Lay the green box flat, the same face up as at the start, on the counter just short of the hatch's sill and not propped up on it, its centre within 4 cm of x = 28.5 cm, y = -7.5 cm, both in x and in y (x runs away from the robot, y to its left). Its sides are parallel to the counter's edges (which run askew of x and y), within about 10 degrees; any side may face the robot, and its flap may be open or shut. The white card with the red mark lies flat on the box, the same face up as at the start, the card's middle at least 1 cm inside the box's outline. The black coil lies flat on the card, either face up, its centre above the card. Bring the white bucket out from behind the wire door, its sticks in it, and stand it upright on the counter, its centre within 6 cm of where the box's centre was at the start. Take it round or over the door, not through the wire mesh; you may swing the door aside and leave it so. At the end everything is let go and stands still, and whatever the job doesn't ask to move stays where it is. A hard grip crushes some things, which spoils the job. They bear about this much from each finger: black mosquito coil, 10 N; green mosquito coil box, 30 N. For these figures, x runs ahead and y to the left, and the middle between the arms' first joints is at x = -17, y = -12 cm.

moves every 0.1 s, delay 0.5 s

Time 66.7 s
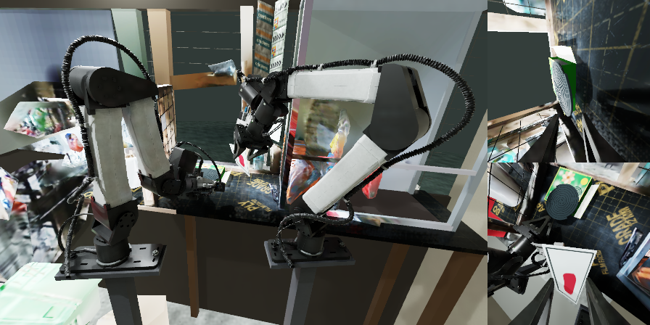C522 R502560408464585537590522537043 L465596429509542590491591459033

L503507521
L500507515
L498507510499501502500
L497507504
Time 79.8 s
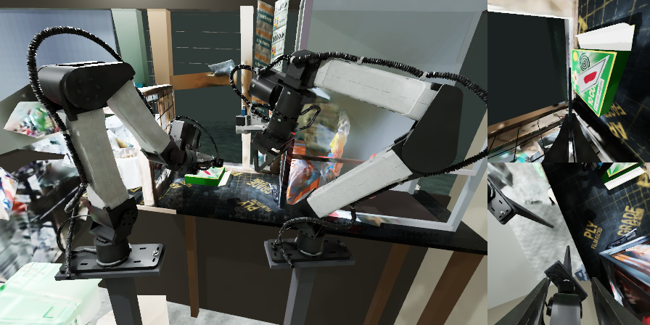C522 R517556382472594520554498584060 L462581443506542590491590458004

R503500489501498506500 L511492504502502497500
R503501490501498505500 L511492504502502497500
R503503493500500503500 L510492504502502497500
R503504494 L509493504502501497500
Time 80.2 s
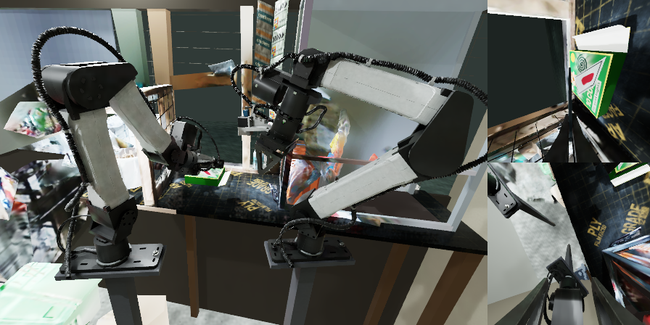C522 R518556378471594518551499586060 L462582443506544590490590457004

R503505495 L506495503
R503505496 L504497501
R503505496 L501497501
R503503497 L500497501
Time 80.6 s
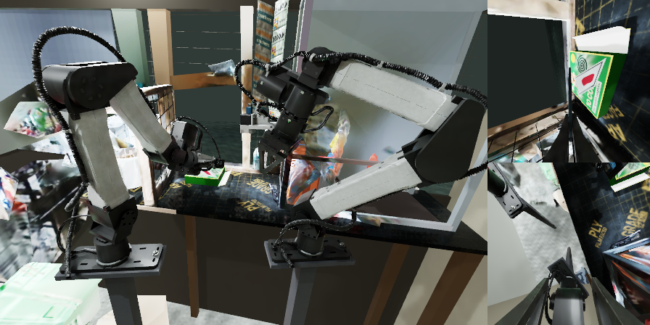C522 R518554376467592519549499587060 L463582444507544590490590457004

R501501498 L500497501
L500497501
L500497501
L500498501
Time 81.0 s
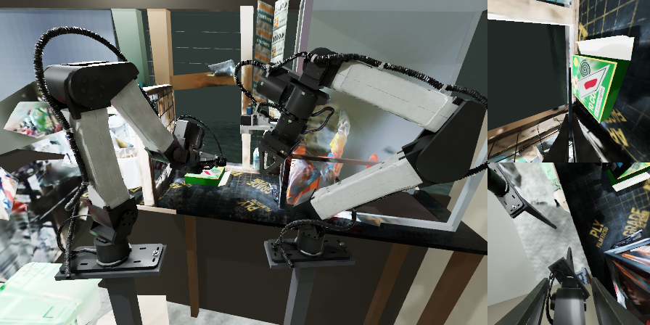C522 R519555376467592519549500587060 L465581444508543590492590458004

L500498501
L500498501
L500498501
L500498501
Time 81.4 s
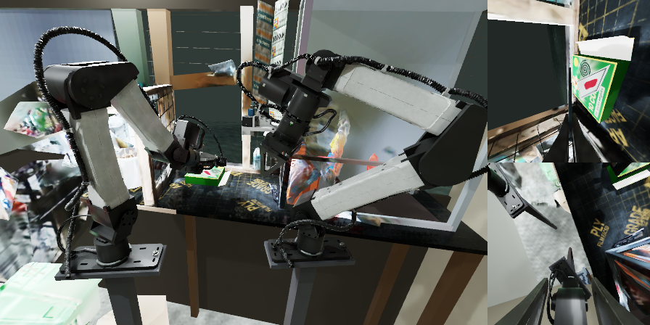C522 R519556375466592519550501587060 L465581444508543590492590458004

L500498501
L500498501
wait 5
L504501507502500499500
L509503515505500498500
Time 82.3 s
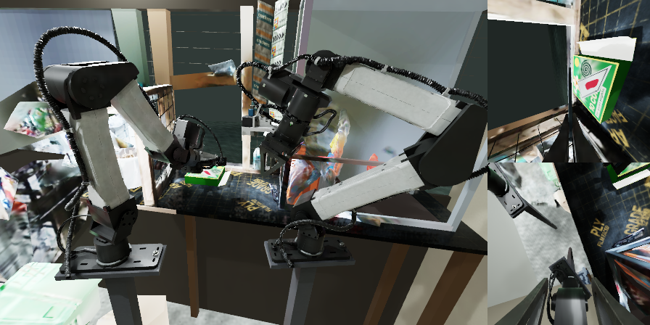C522 R519556375466592519550501586060 L465580445508542590492590458004

L509508515504500498500
L508510511504500499500
L505507503502500499500
L503506500500500500500
L501507498
L500509497498500501500
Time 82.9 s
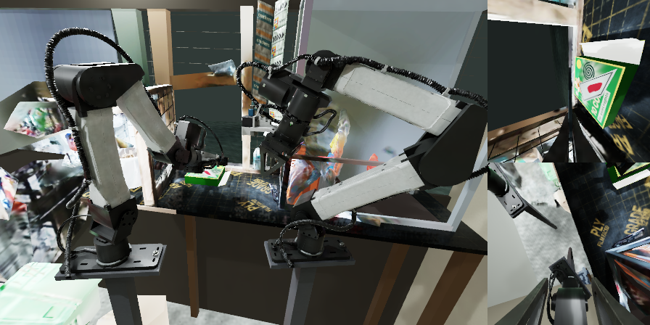C522 R519556375466592519550501586060 L466581447509541591493591460004

L500510497497500502509
L500510496497500502509
L500511496499500501510
L500512496501500500500
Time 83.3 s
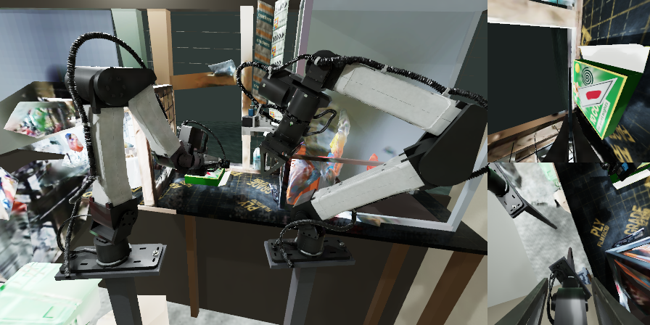C522 R519556375466592519550501586060 L468584449510539591493592461004

L500516495502500499506
L499520492502499499500
L497524489500499500506
L496526487
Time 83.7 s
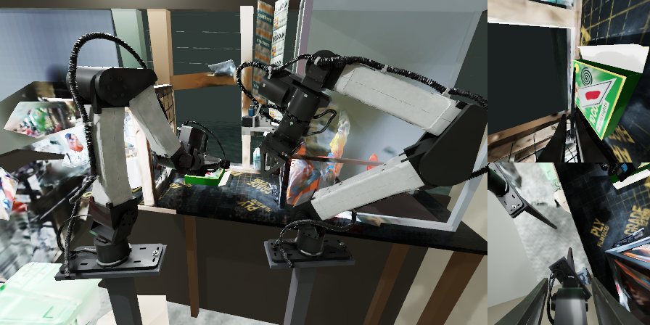C522 R519556375466592519550501586060 L468584449510540591493592461013

L495524487499499501508
L494525486498499501507
L494525486496499502500
L494524486494499503500
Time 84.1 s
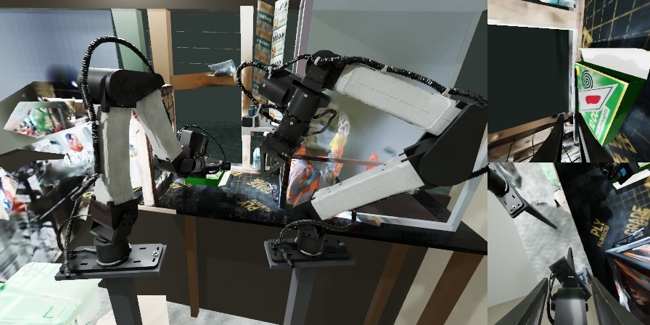C522 R519556375466592519550501586060 L469586450511536593495593464020

L493520481494499503500
L491519476494498504500
L488519466493497504500
L486513461493496503500
